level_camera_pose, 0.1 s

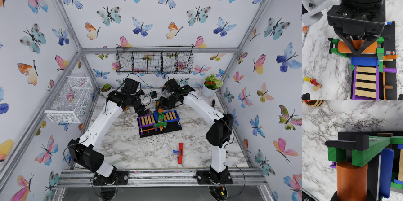R 59 684 493, -52 84 15, 85 50 17, 28. L -23 594 451, 55 74 39, 27 28 -92, 94. Camera 881, 0 78 63, 100 0 0
R515671373448584515585550517028 L494649363555574539527528408094

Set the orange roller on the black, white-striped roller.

R516674373450585513586548515000 L494649363555574539527528408095
